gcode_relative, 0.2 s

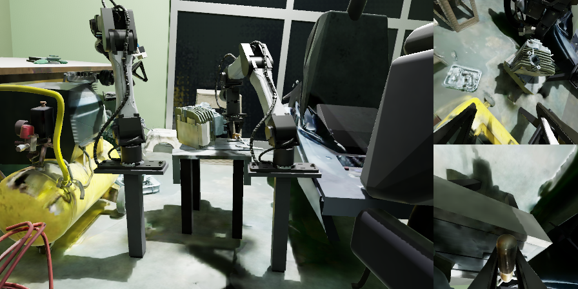R 402 -82 21, -12 -5 -99, 39 -92 0, 25. L 328 292 247, 35 -55 -76, -67 -71 22, 92. Camera -969 -83 328, 97 5 -25, 5 -100 0

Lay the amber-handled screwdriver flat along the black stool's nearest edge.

T1 G91 G1 X0.3 Y0.1 Z6.7 A0.0 B0.0 C0.0 S0.0
T2 G91 G1 X0.0 Y0.0 Z0.0 A0.0 B0.0 C0.0 S93.2
